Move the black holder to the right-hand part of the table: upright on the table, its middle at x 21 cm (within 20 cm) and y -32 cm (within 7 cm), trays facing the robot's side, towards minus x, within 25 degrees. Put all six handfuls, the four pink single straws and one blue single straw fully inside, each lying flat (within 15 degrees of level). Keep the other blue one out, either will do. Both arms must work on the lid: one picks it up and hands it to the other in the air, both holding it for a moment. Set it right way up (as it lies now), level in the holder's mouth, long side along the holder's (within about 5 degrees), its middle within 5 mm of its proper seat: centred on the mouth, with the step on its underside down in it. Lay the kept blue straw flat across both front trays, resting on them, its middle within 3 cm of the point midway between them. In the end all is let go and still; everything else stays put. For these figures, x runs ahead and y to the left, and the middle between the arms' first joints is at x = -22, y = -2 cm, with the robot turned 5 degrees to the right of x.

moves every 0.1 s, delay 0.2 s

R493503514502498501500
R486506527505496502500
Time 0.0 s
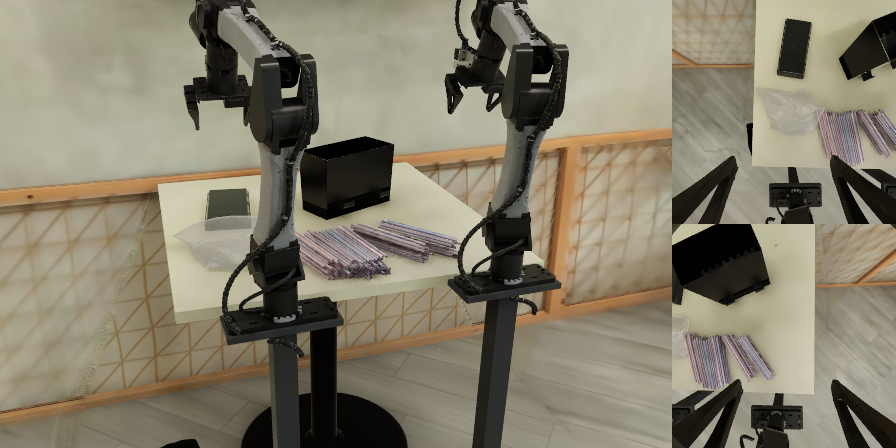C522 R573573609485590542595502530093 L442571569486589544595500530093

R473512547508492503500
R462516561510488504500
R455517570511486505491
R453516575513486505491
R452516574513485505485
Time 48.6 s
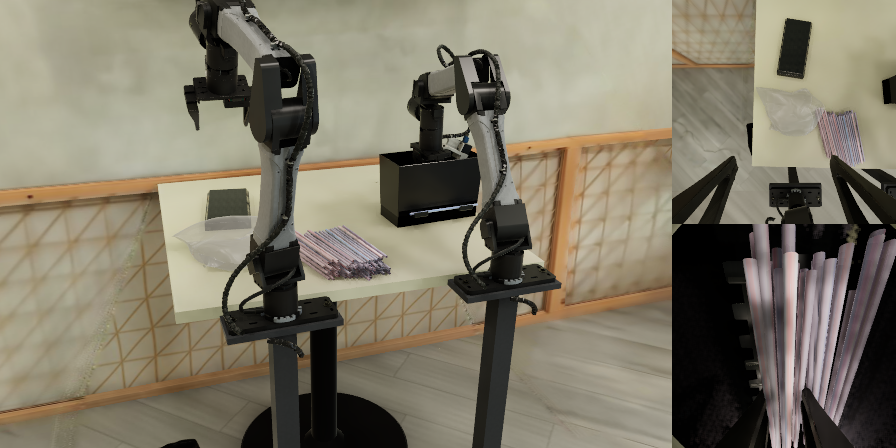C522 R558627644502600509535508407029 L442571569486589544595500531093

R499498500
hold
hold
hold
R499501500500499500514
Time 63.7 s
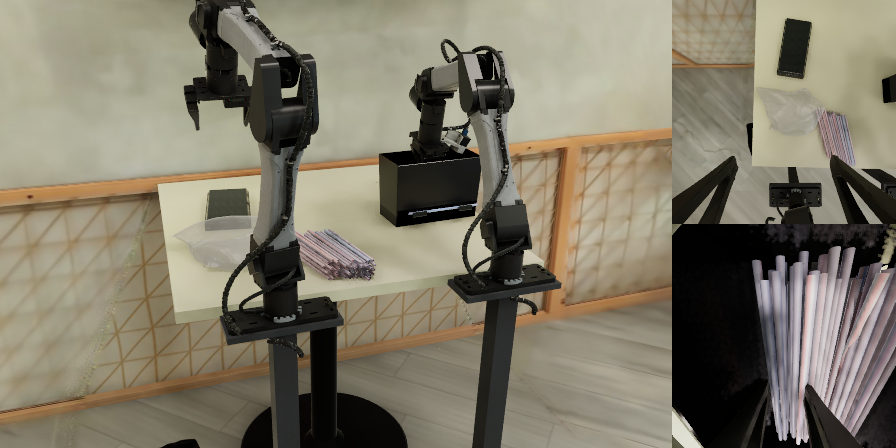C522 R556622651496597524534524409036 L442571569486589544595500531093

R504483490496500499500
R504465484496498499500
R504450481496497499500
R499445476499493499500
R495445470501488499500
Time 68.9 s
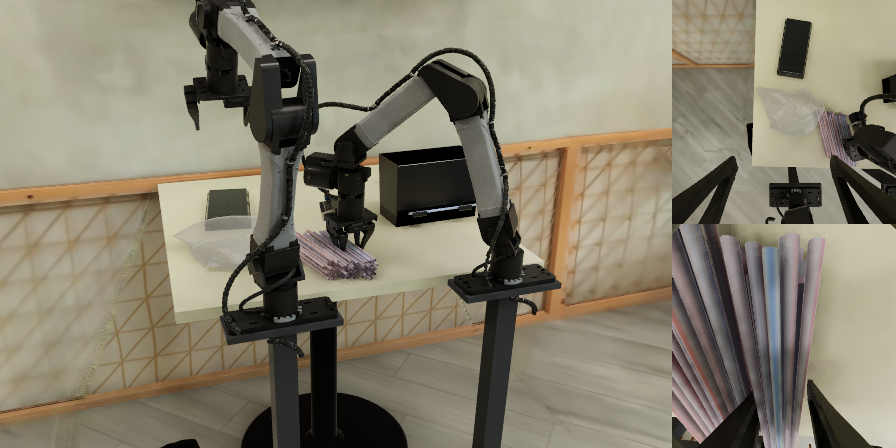C522 R506646573498600503587500550044 L442571569486589544595500531093

R500498502501501501472
R499498502500501501472
R499498502500501501472
R504488501500501500490
R509478500499501498490
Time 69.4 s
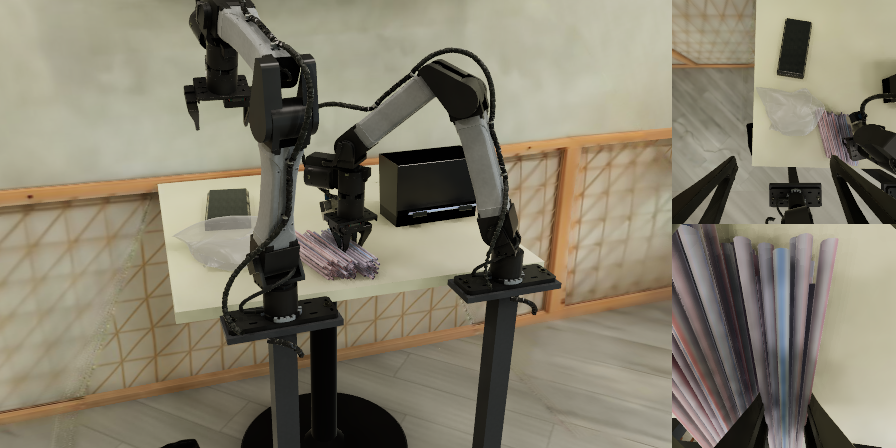C522 R506646574498600503587500549030 L442571569486589544595500531093

R515460500499504497490
R518445501499507497490
R520430507500517498490
R525424511500526498490
R531422517500537499490
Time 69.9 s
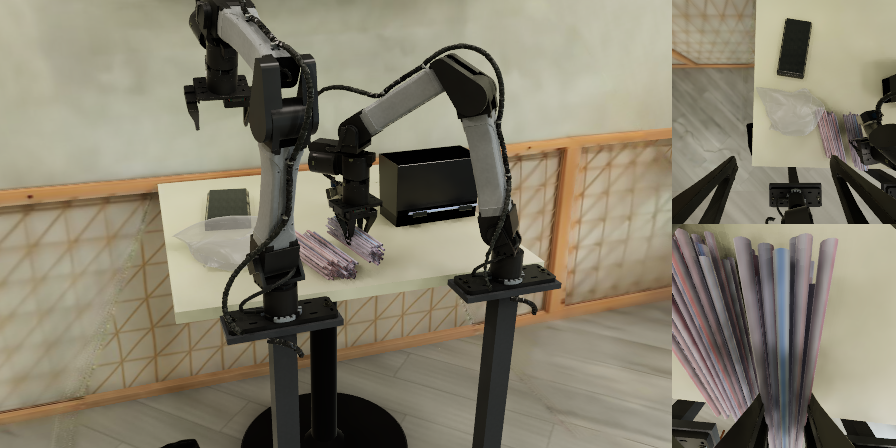C522 R510633575499600504590500543029 L442571569486589544595500531093

R535423520499544499490
R537432525499547499490
R537441529499547500490
R542457536499547501490
R545468543499546502490
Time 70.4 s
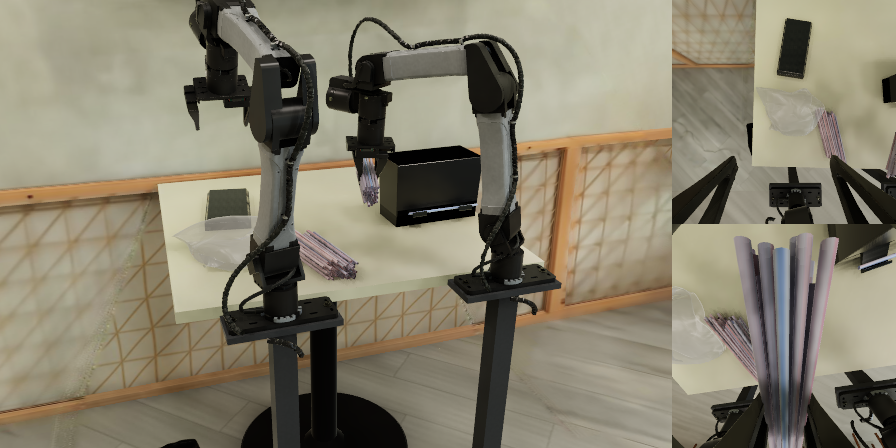C522 R518604589496600508600505493029 L442571569486589544595500531093

R551481550499546503490
R552489555500546503490
R553497557499546503490
R552501558498545503490
R549504557498542503490
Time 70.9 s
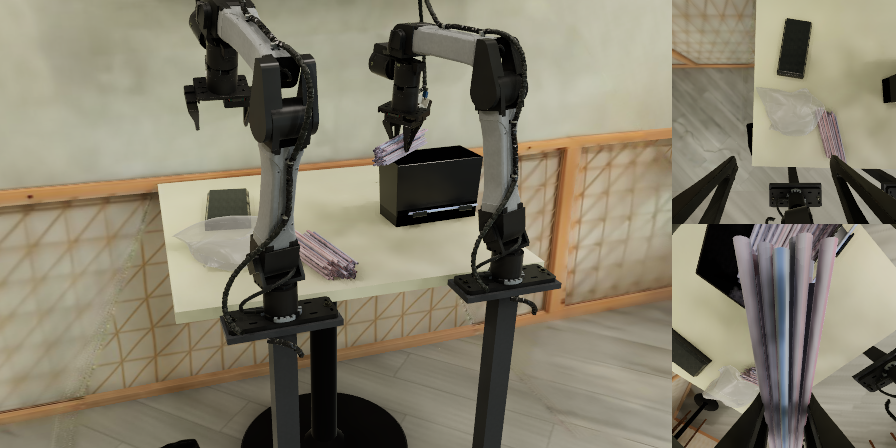C522 R540594612497599513575511435029 L442571569486589544595500531093

R546505555498538503490
R533509548498527502490
R521513542497518501490
R507513528497508501490
R498511517497502500490
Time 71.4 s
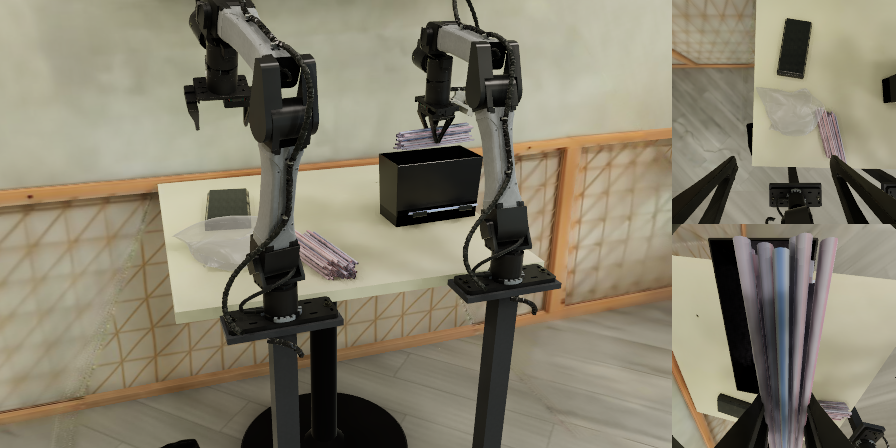C522 R560597635501599514536513408029 L442571569486589544595500531093

R496506505
R496502502
R497502499
R497502500
R497502500
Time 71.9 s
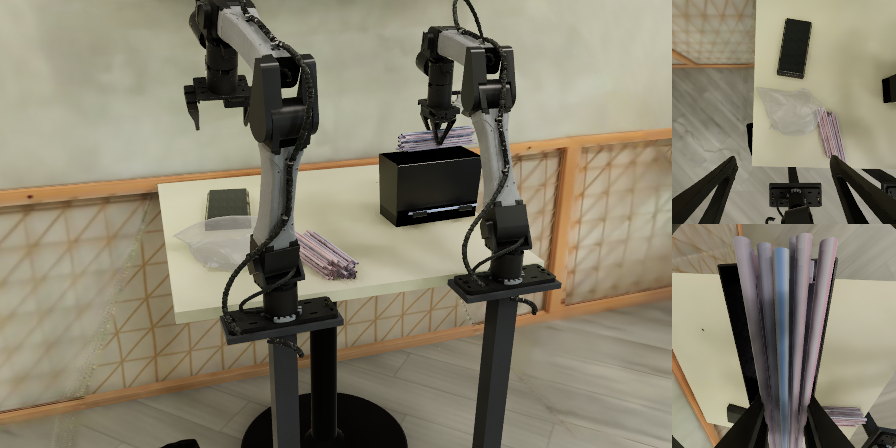C522 R561599640501599513535512407029 L442571569486589544595500531093

R497502500
R497502499
R497503499
R497502499
R497501499
R497500499
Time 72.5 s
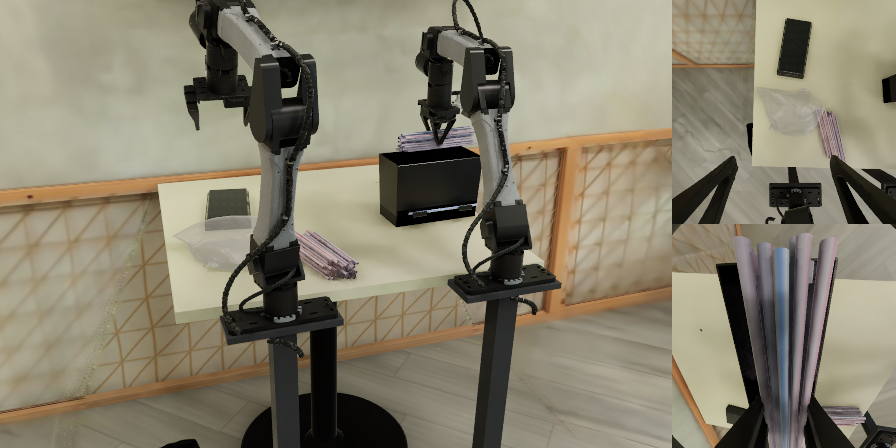C522 R561599640502599512535510407029 L442571569486589544595500531093

R498500499
R499500500
hold
hold
R499504500499501500490
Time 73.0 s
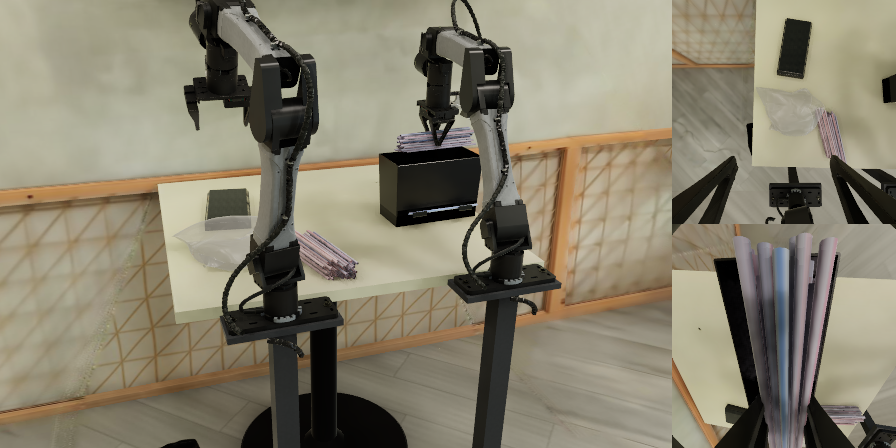C522 R560600640501599512535510407029 L442571569486589544595500531093

R498509500498502499490
R498515500496502499490
R498521500495502498490
R499529499493501497490
R501534498491500496490
R502536497490500495490
R504538495489500495490
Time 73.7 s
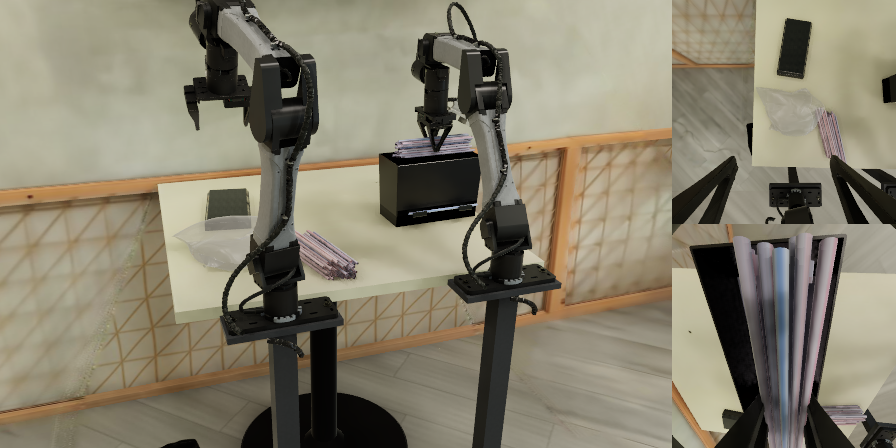C522 R559606639502600505533504406029 L442571569486589544595500531093

R505535494490500495490
R505531494491500495490
R504519496495500496490
R504510498497500497490
R504505498
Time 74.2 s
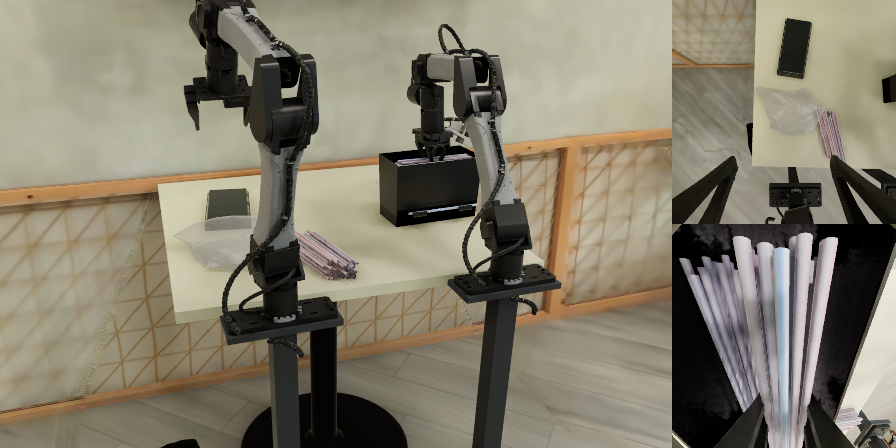C522 R559617637506600493533492406029 L442571569486589544595500531093

R504504498
R504504498
R504504498
R504504498
R504504498
R503504498
R502503499
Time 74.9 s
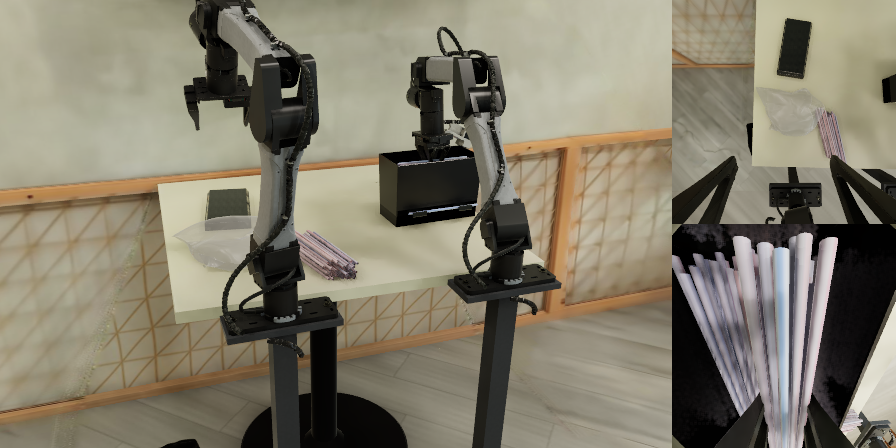C522 R559618637507600493533491406029 L442571569486589544595500531093

R501502499
hold
hold
hold
hold
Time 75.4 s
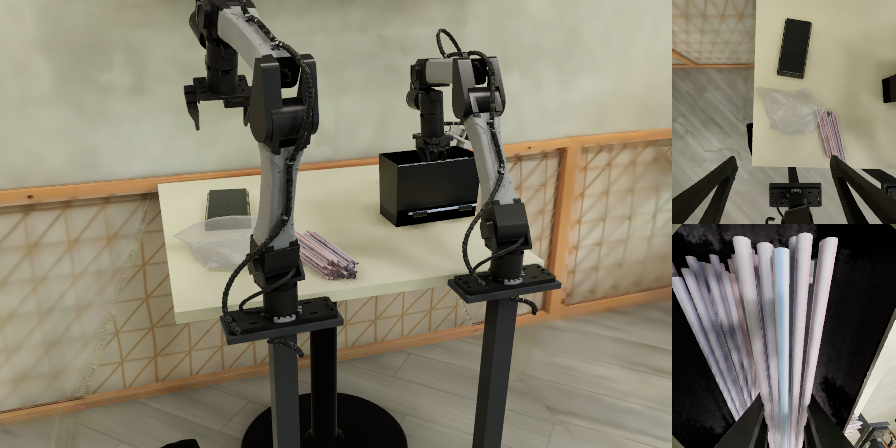C522 R560619637508599492533490406029 L442571569486589544595500531093

R500499499500500500514
R500499499500500500510
R500499499500500500509
hold
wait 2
R499489501503499502500
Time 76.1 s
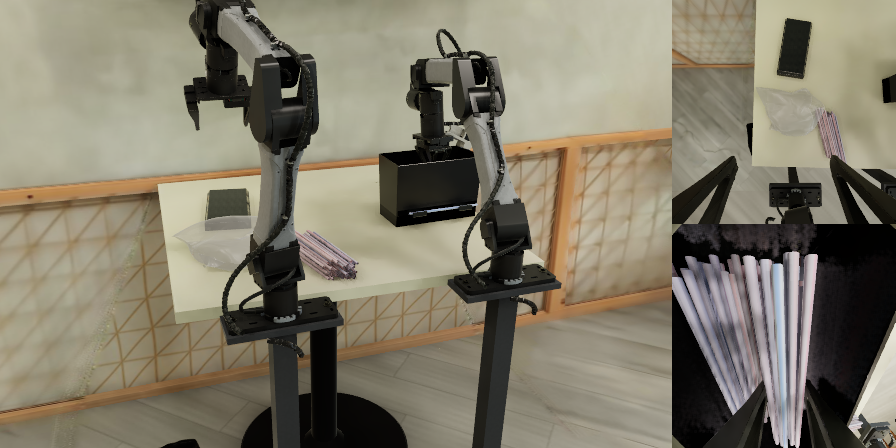C522 R560619637508599492533490406039 L442571569486589544595500531093

R497479502506498503500
R494463502511496505500
R491449502516494507500
R480442492519484508500
R470444484519475508500
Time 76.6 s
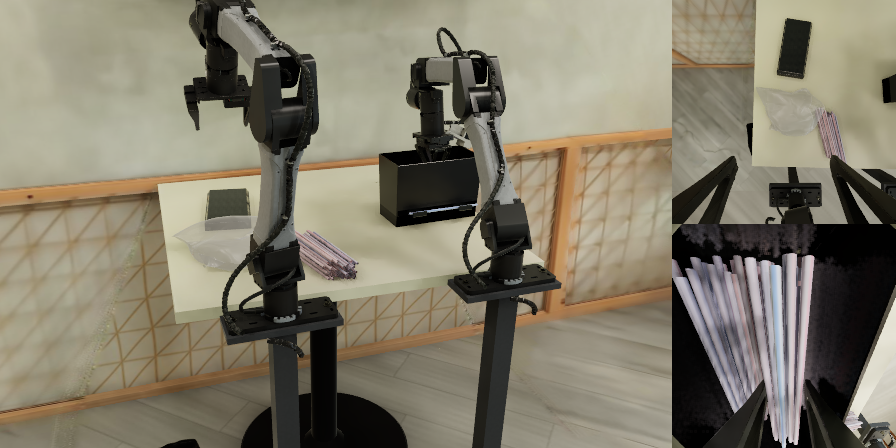C522 R560615637507600496534494406039 L442571569486589544595500531093

R456464467513463506506
R446482459508455504506
R441500453505452502500
R439507453505452502500
R439511454505453503500
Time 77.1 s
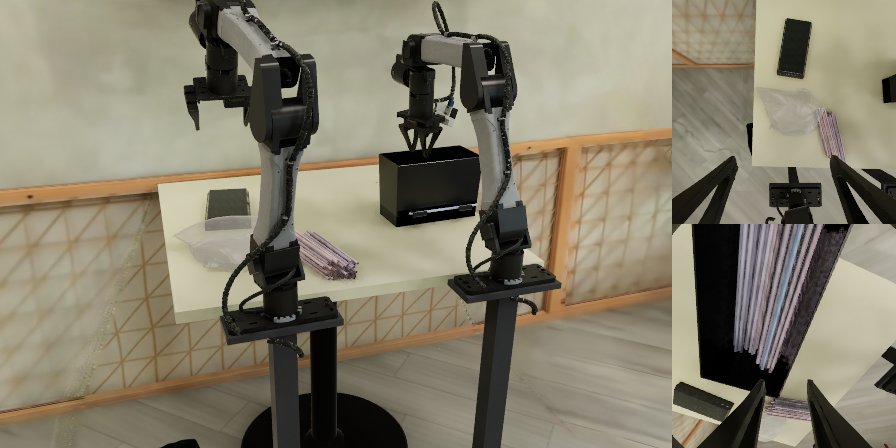C522 R544604621502600508571504430044 L442571569486589544595500531093

R440513456506453505500
R440520456504454505500
R440525455502454504500
R438526453502454504500
R437526452501454504500
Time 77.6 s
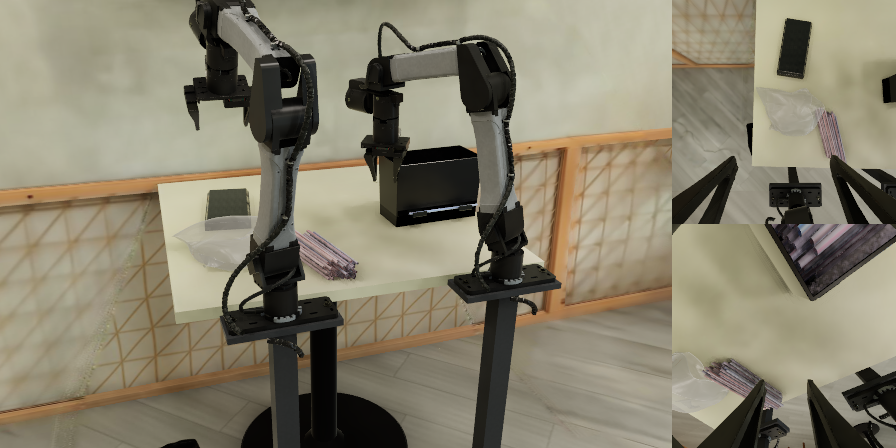C522 R522614597502600506599499485044 L442571569486589544595500531093

R438530453500455504500
R439532454500457503500
R450533463499466504500
R459532471499474504500
R474522487499486505500
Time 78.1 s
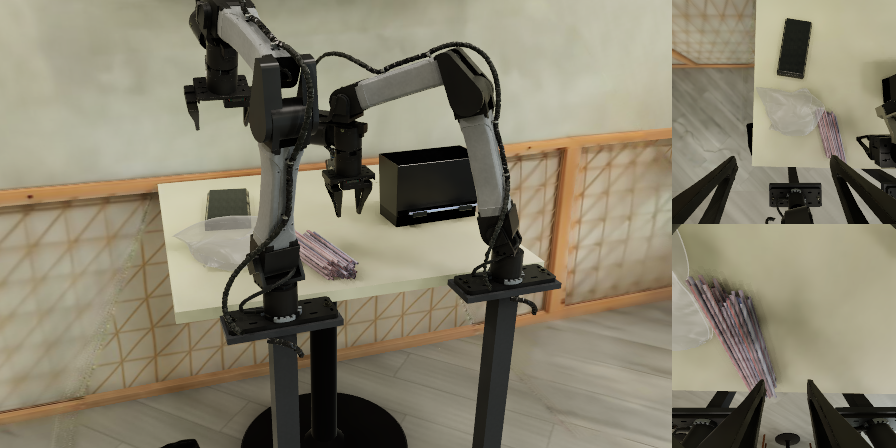C522 R502627575501600505591497541044 L442571569486589544595500531093

R484513497499495505500
R489504502499499505500
R490501503499500505500
R490500502499500504500
R491500502499500504500
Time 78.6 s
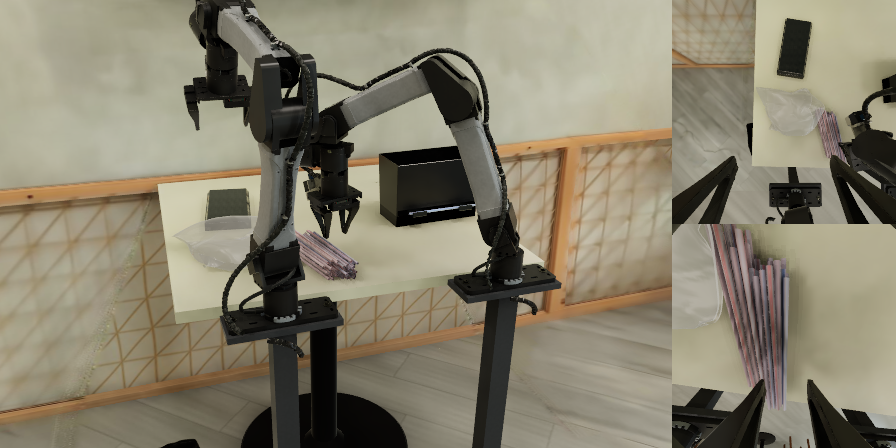C522 R498632571500600504586497551044 L442571569486589544595500531093

R491500502499499504500
R491500503499499504500
R492500502499500504500
R494500502
R496500502
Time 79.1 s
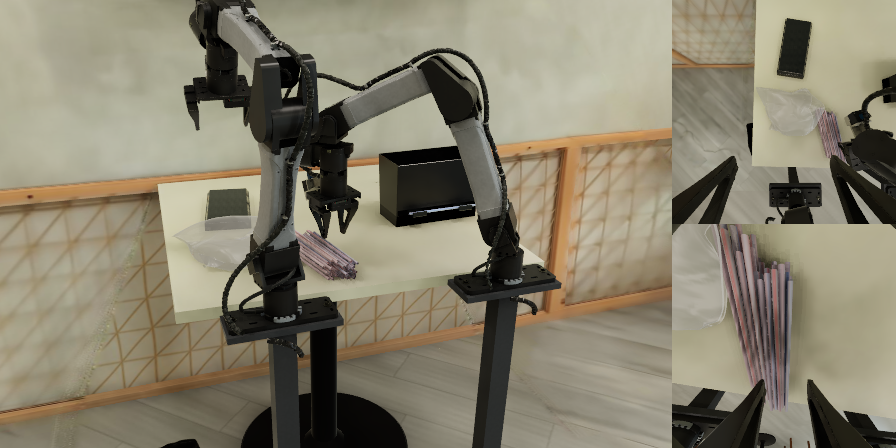C522 R497633571498600504586499551044 L442571569486589544595500531093

R498500501
hold
hold
hold
hold
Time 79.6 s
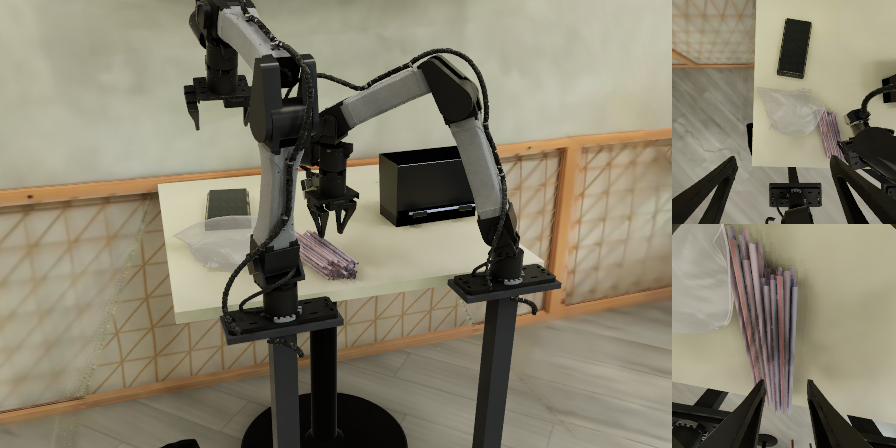C522 R495633571496600503586501551044 L442571569486589544595500531093

R500506501
R499511501501502500500
R499518501
R501523501500503500500
R502525501
R502524501501502500500
R502522502
R503520502501501500500
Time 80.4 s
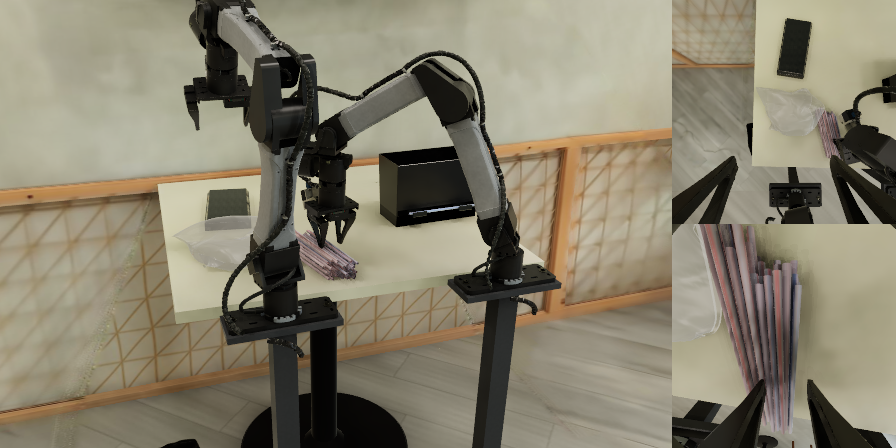C522 R496640572497600503586501550044 L442571569486589544595500531093

R503513502
R503507502
R502502501
R503501501
R504501500
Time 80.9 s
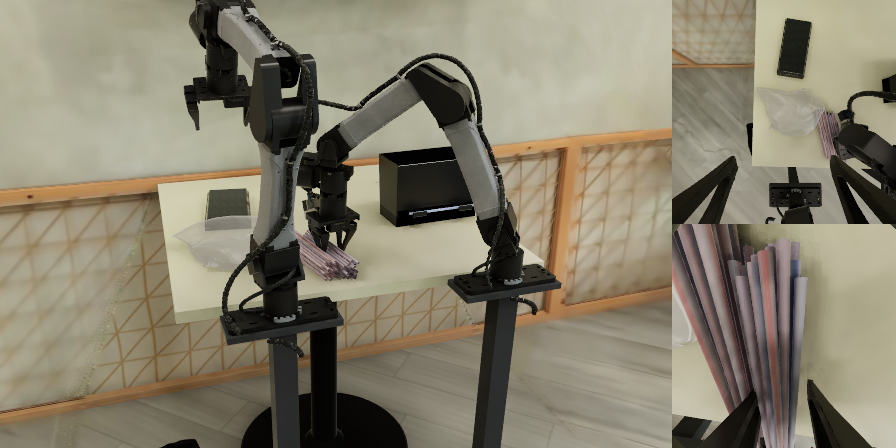C522 R496645572496600504587502550044 L442571569486589544595500531093

R504501500
R504501500500501499460
R503500501500501499460
R502499501500501499472
R502499500500501499472
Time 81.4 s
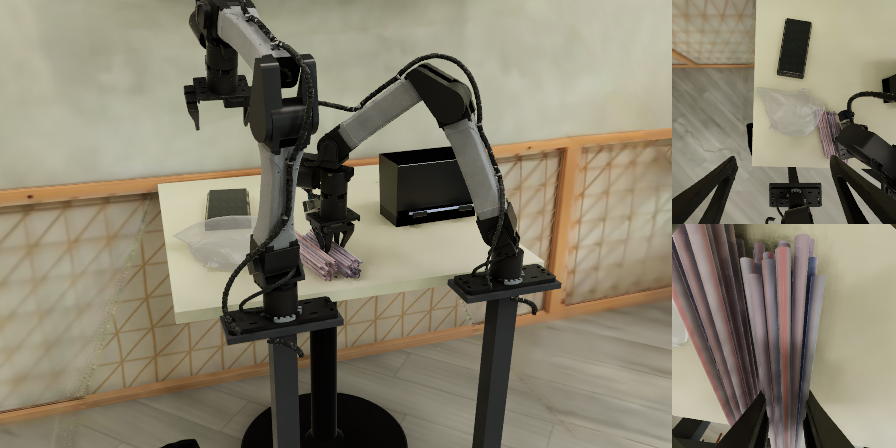C522 R496645572497600503587501550029 L442571569486589544595500531093

R502499500500501499472
R506490500
R510480501500501497490
R516463502499503496490
R519446504499506497490
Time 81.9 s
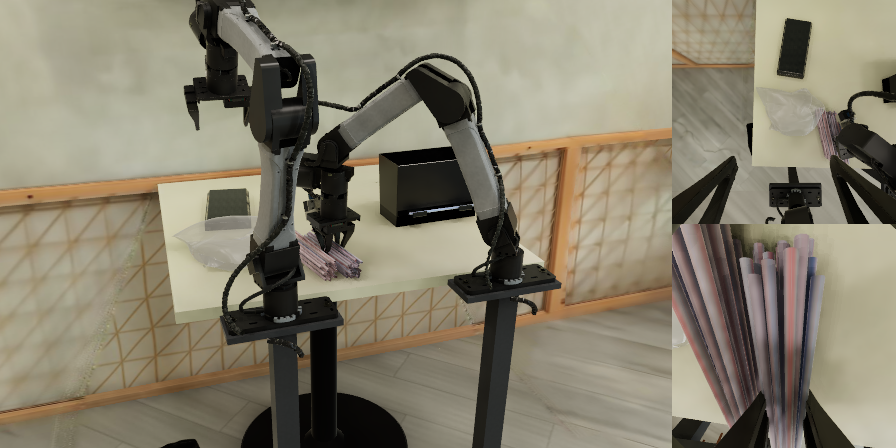C522 R497645572498600503587500549029 L442571569486589544595500531093

R518428511501516501490
R520419515502524503490
R525417521503534503490
R531419525503541502490
R534426530502544503490
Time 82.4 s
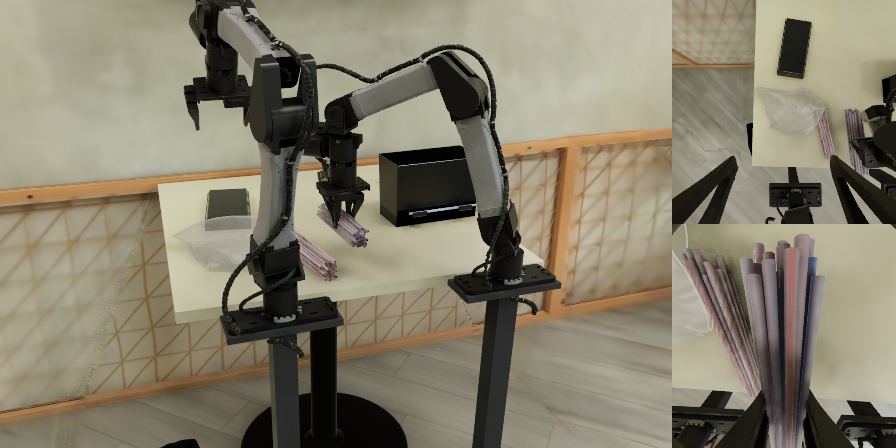C522 R503623577498600504595500530029 L442571569486589544595500531093

R536432533502544504490
R540445539502542505490
R541456544503541505490
R544471551503540506490
R545480556504539506490
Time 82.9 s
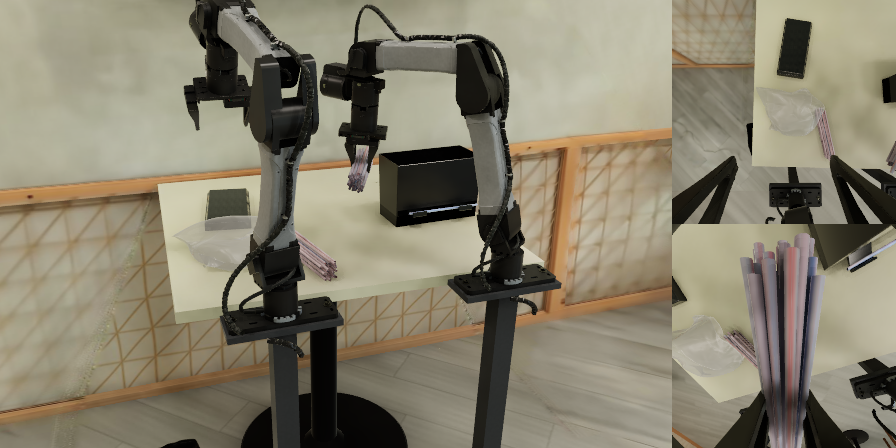C522 R516600594496600508596506474029 L442571569486589544595500531093

R549486559504538506490
R550488560504538506490
R550492560503538505490
R550497560501538505490
R546501558501535504490
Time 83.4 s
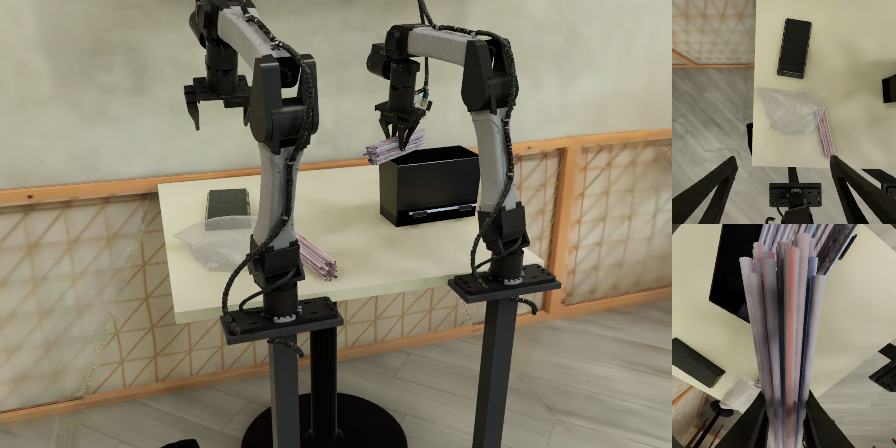C522 R538595619496599515568513428029 L442571569486589544595500531093

R542502557501532504490
R529504550502521504490
R518507545503513503490
R506507529502505502490
R498505519
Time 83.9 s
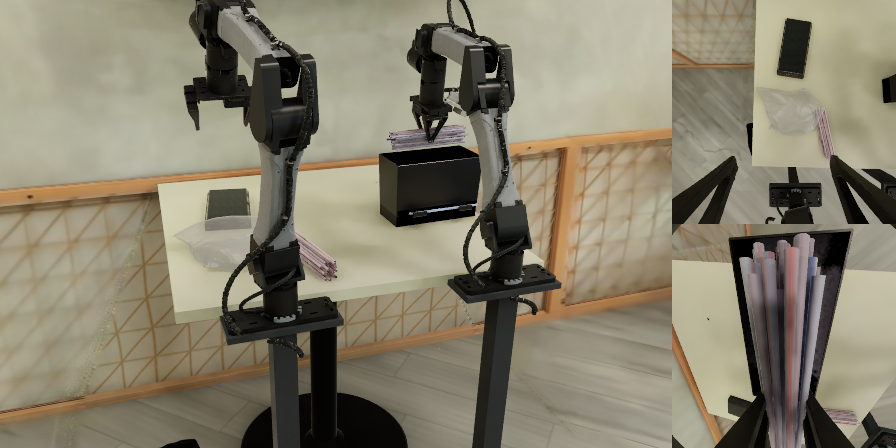C522 R557598642500599517534516407029 L442571569486589544595500531093

R495500510
R495497507
R495496506502499502490
R495497505
R495497505
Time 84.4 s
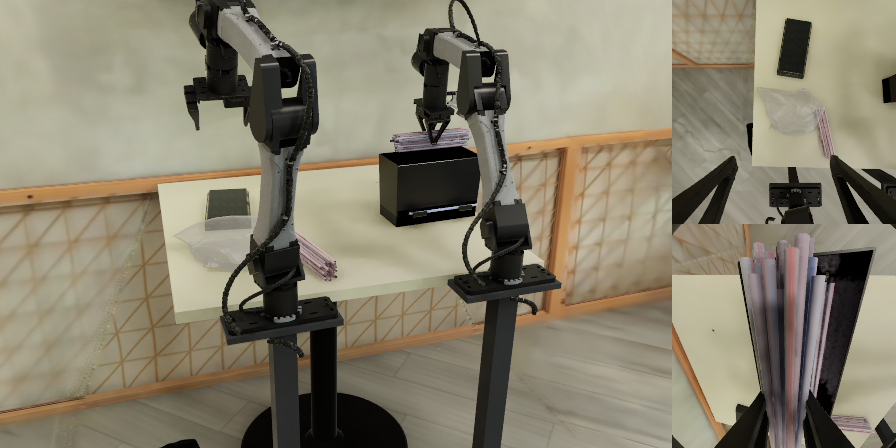C522 R558600645500599517532516407029 L442571569486589544595500531093

R495498504
R496499503
R498500501
hold
hold
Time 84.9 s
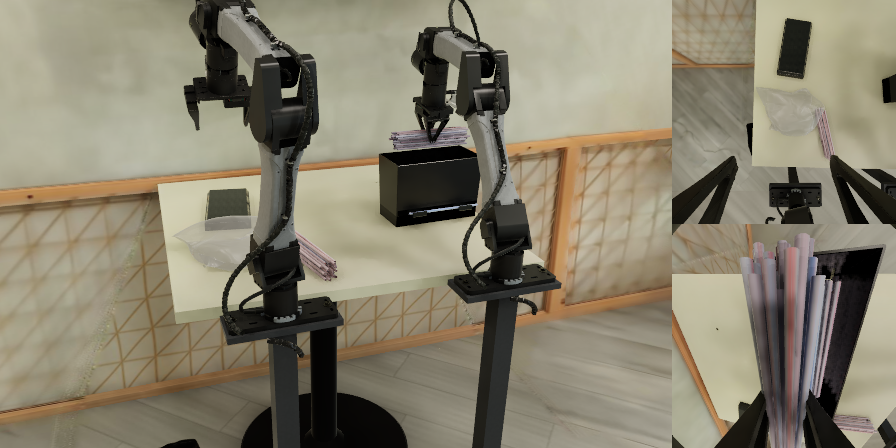C522 R557599647499598518532518407029 L442571569486589544595500531093

hold
R499504500499500499490
R499509499497500498490
R497515501497500498490
R496518504497500498490
R496521505499500498490
R497526506501500499490
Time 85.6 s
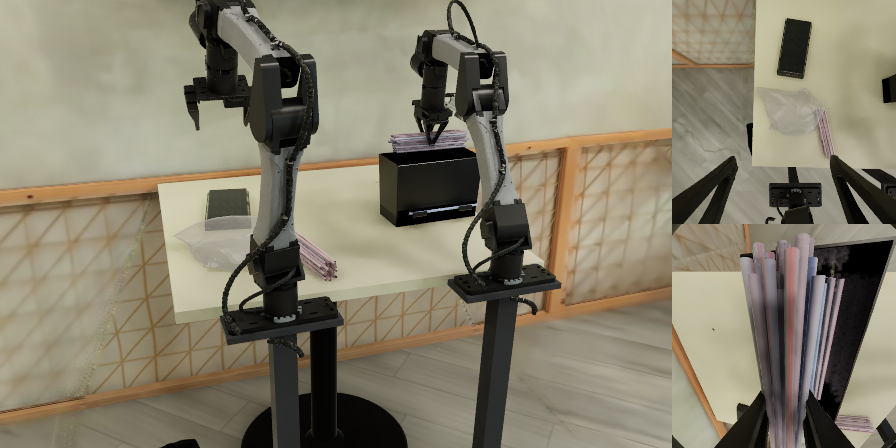C522 R557602647499599515533515407029 L442571569486589544595500531093

R499531501501500499490
R501529499501500499490
R502515495503500500490
R503501493505500500490
R503492492505500500490
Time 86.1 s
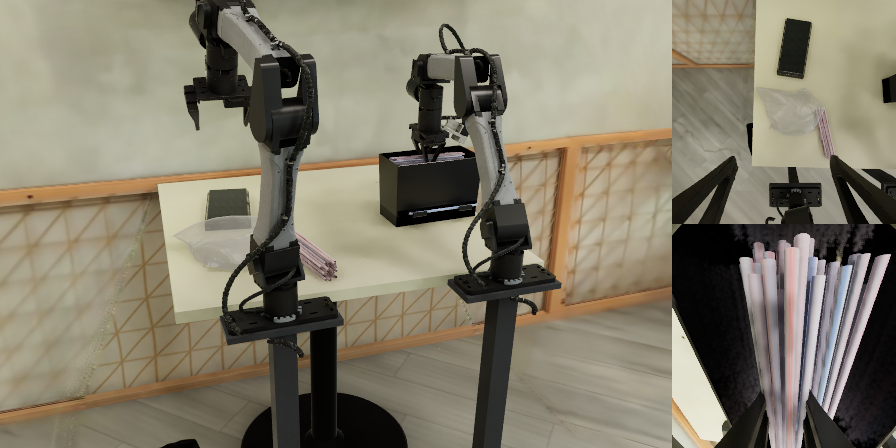C522 R557618646501600508533507406029 L442571569486589544595500531093

R503493491
R502492495
R502492496
R502492497
R502492497
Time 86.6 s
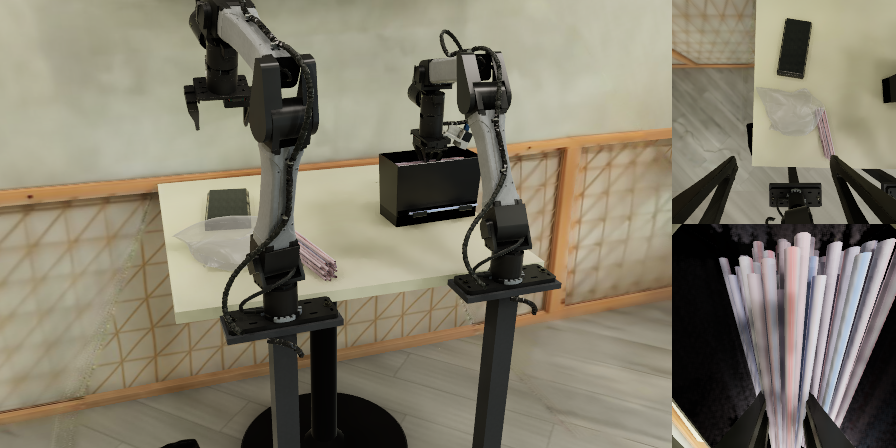C522 R557619644500599510533509406029 L442571569486589544595500531093

R502492496
R502492496
R502492497
R501492499
R501495500
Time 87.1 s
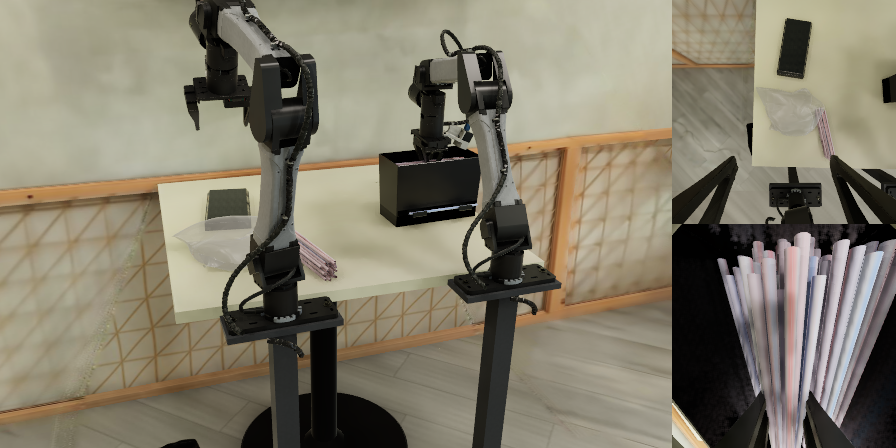C522 R557618643500599511533510406029 L442571569486589544595500531093

hold
hold
hold
hold
hold
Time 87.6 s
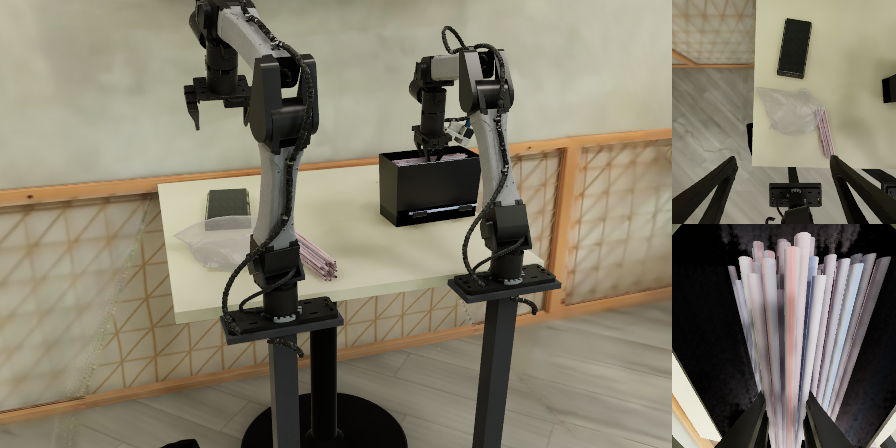C522 R558616643501599513533512406029 L442571569486589544595500531093

hold
R500501500499500500514
R500501500499500500510
R500501500499500500509
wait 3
R500494496497499499500
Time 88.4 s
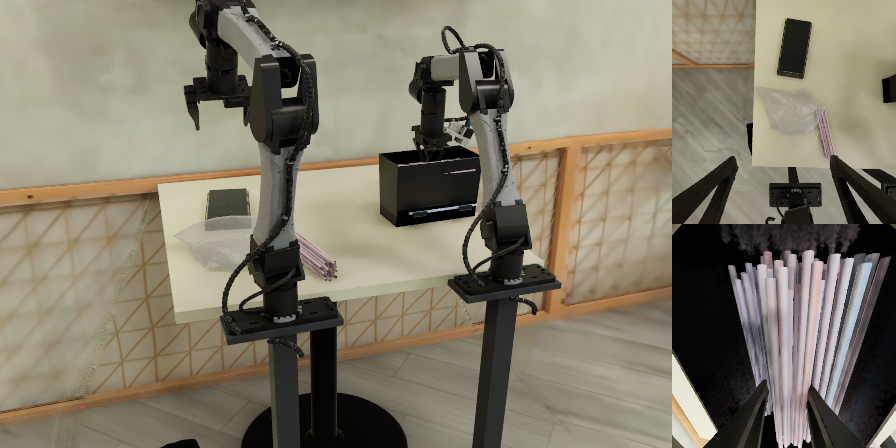C522 R558616643501599513533512406039 L442571569486589544595500531093

R500487491495499499500
R498470489497496499500
R496460487499494499500
R485465480500485498500
R474473473501477497500
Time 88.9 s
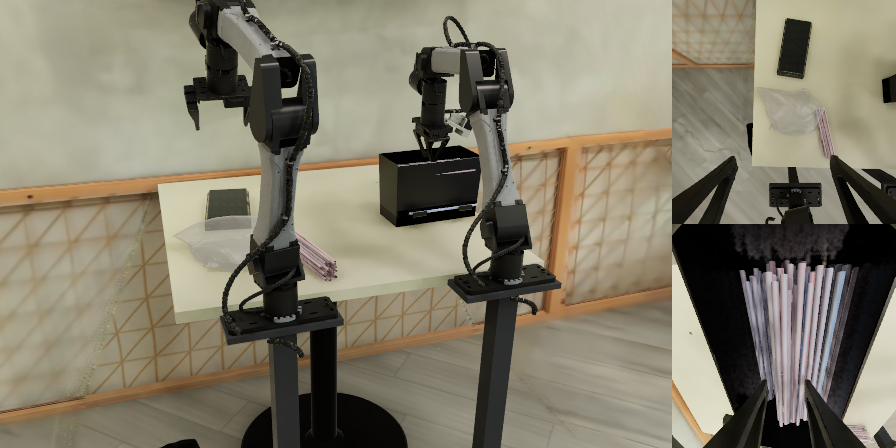C522 R557607642501599513535512407039 L442571569486589544595500531093

R460487459502467496506
R451492452503461497506
R447499448504458497500
R445504453505458498500
R445513456505459498500
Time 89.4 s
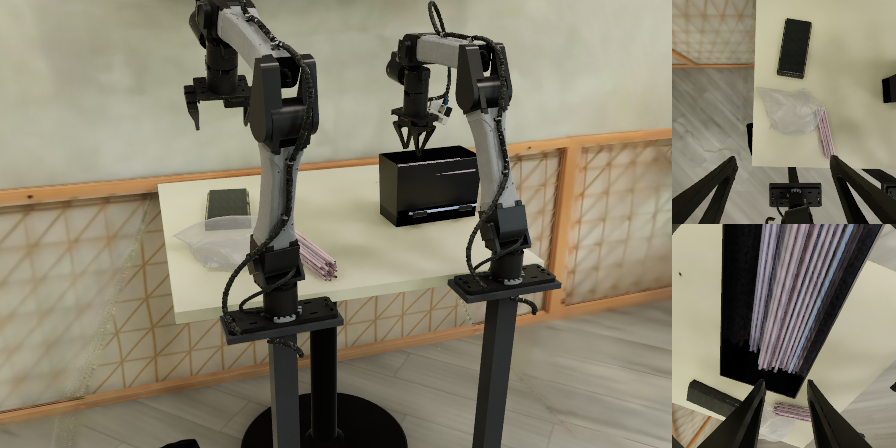C522 R540602625499599513569510428044 L442571569486589544595500531093

R445518457505460498500
R445525457504460497500
R445530456503460497500
R445529456503460498500
R445529456503460498500
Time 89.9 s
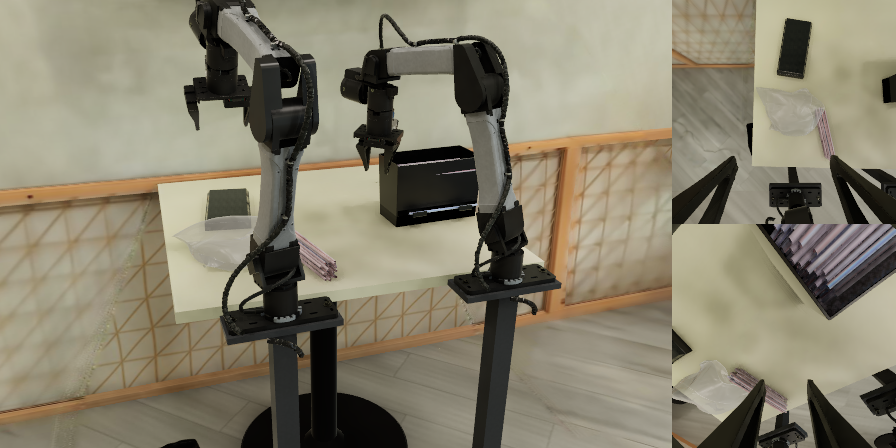C522 R517610603497599512597506475044 L442571569486589544595500531093

R443529456503460499500
R441532456503460498500
R443535456502461498500
R444535457502462498500
R455535467502471499505
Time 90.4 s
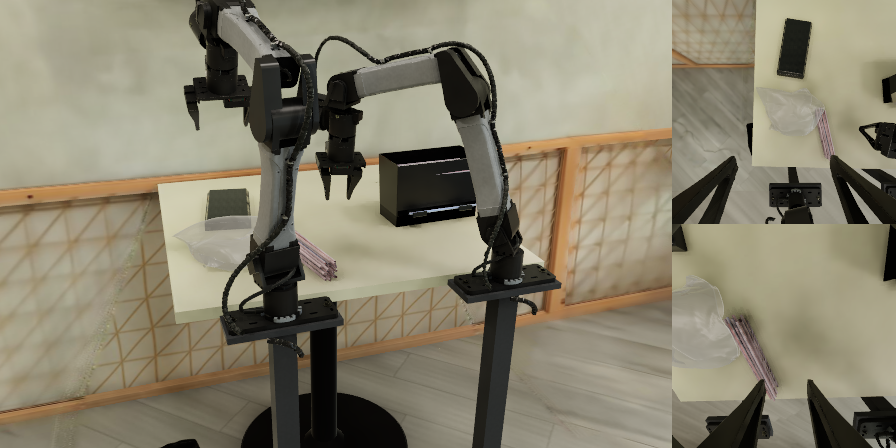C522 R496620581494599511596502528044 L442571569486589544595500531093

R465535476501478500505
R481526490501489500500
R491518499501496500500
R496510504
R498508504
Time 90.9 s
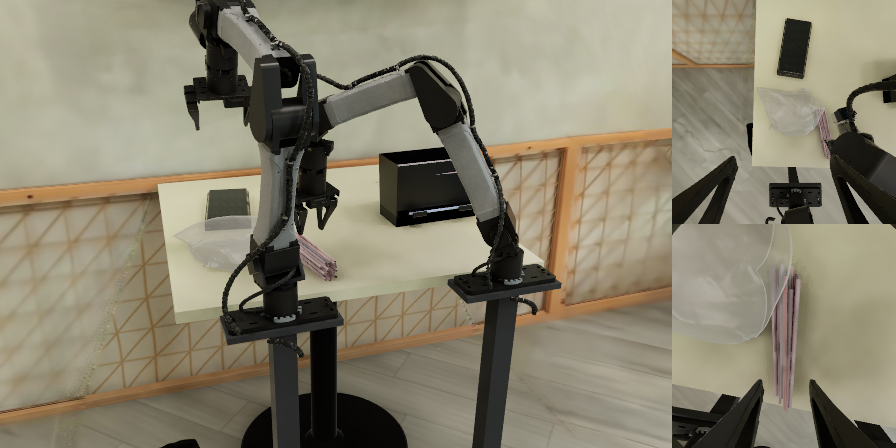C522 R484631571494599510585500552049 L442571569486589544595500531093

R499508503
R499509503
R499509503
R499509502
R500509502
R501508501
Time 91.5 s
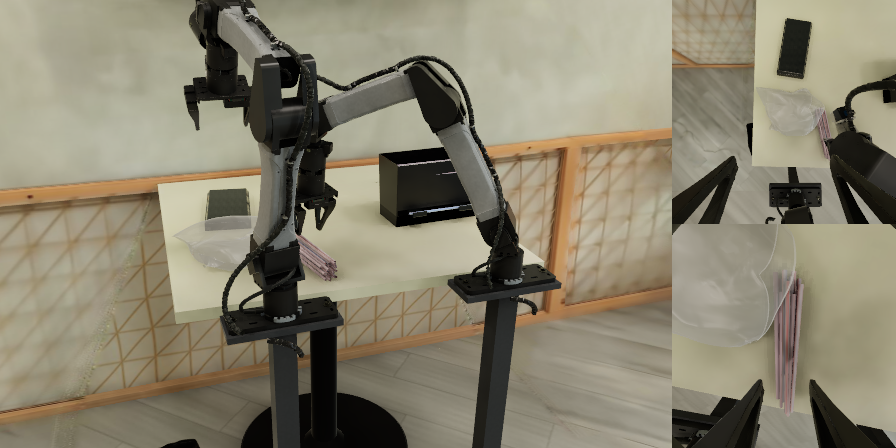C522 R483631571493599510585501552049 L442571569486589544595500531093

R502505500
hold
hold
hold
hold
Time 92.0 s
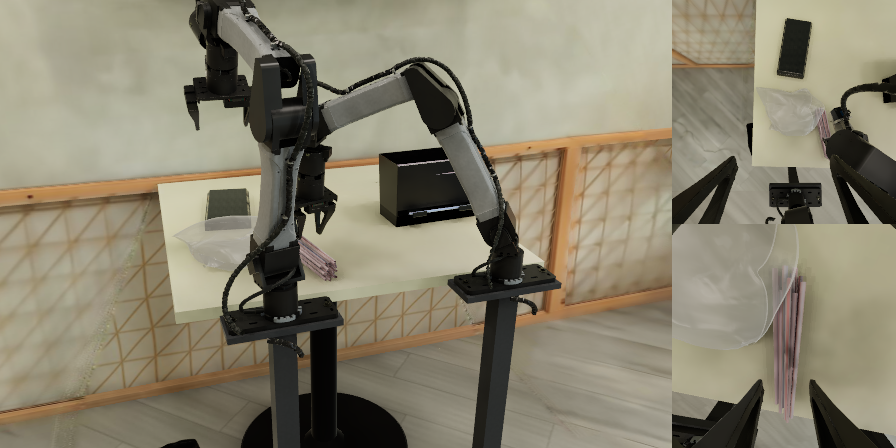C522 R484633571494599510585500553049 L442571569486589544595500531093

R499505501499502501500
R499511501499504501500
R498517501499504501500
R497521501499505501500
R497522501500504501500
R497522501
R498520501500502501500
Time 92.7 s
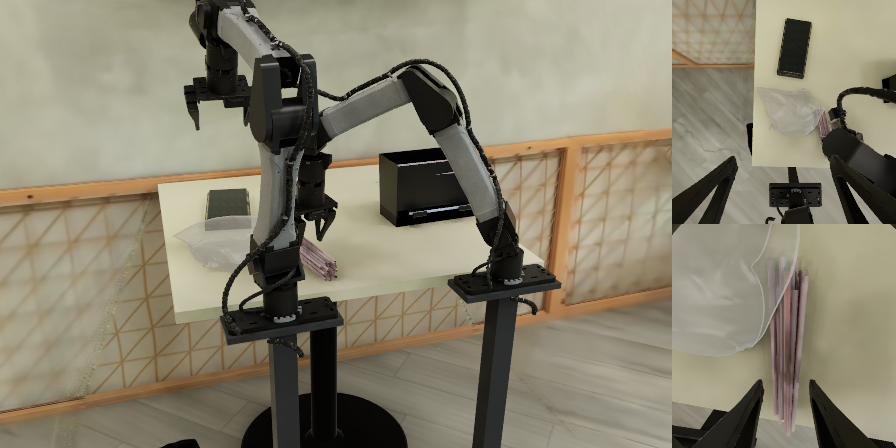C522 R484639571495599510586499551049 L442571569486589544595500531093

R498519501
R498512501
R497505501
R497500501
R497499501
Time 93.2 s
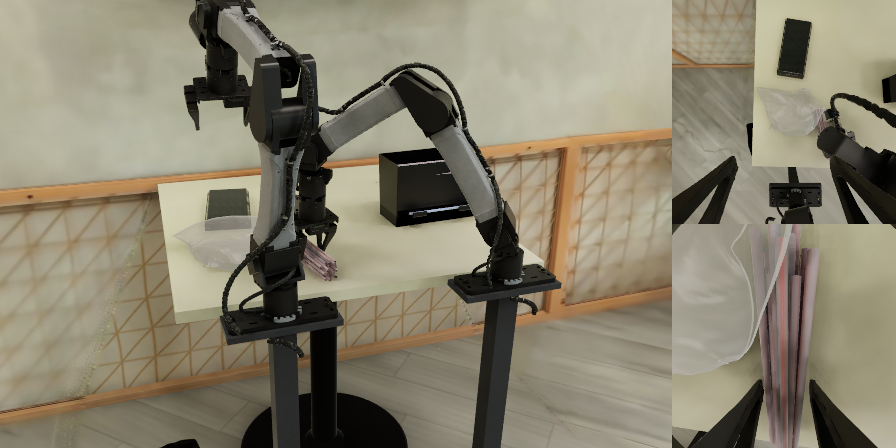C522 R484645571495599510586499551049 L442571569486589544595500531093

hold
hold
R499499500500501501460
R499499500500501501460
R499499500500501501471
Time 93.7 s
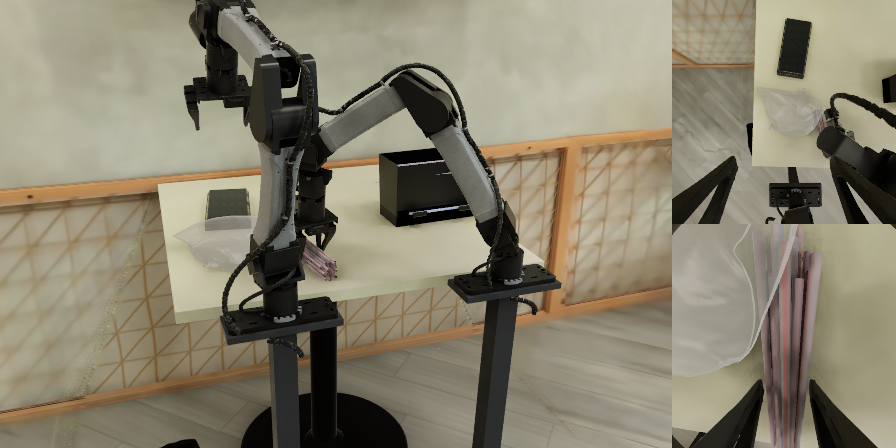C522 R484645571494599510586500551030 L442571569486589544595500531093

R500500500500501500475
R500499500500500500475
R500499500500500500475
R505498502
R511496504499499499490
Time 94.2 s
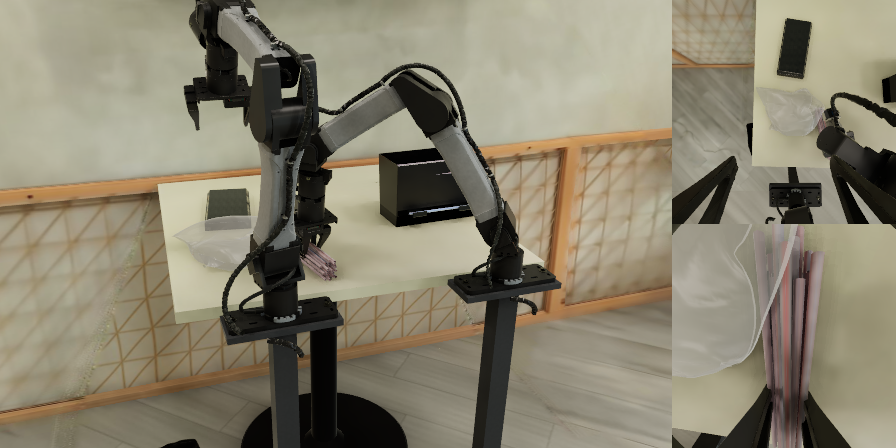C522 R484645571494599510587500550026 L442571569486589544595500531093

R521490506499499498490
R531485509499498497490
R534468511499501497490
R530452511500504499490
R528435514501514501490
R529426517502523503490
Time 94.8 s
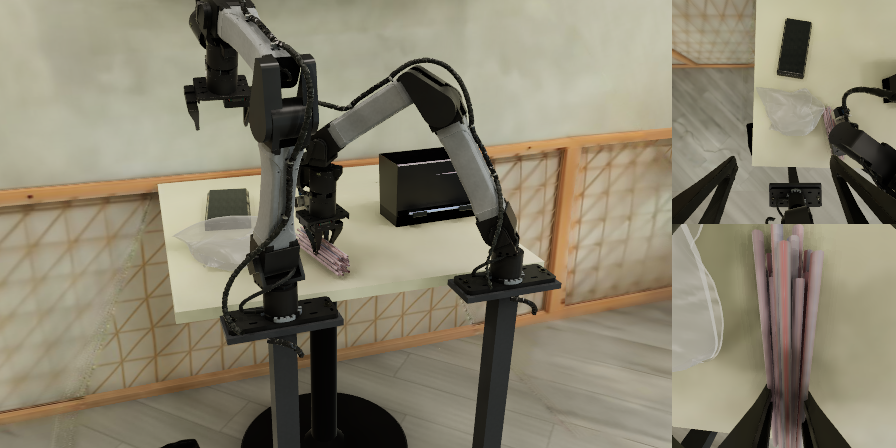C522 R493641575498600509588498547026 L442571569486589544595500531093

R531420526503537505490
R535418532504547506490
R539421536504552506490
R541426537504553506490
R544438540503549507490
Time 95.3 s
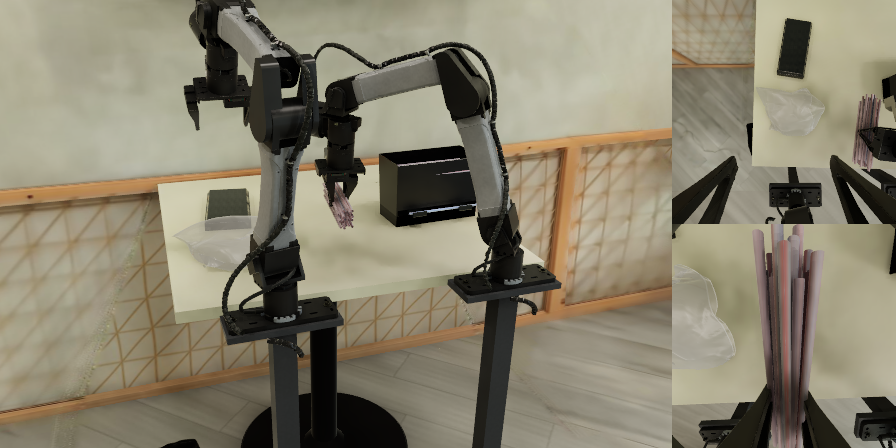C522 R502614587495599514600504505026 L442571569486589544595500531093

R546447542503546507490
R551463548503541507490
R552473552503537507490
R556483555503534507490
R558486556504533507490
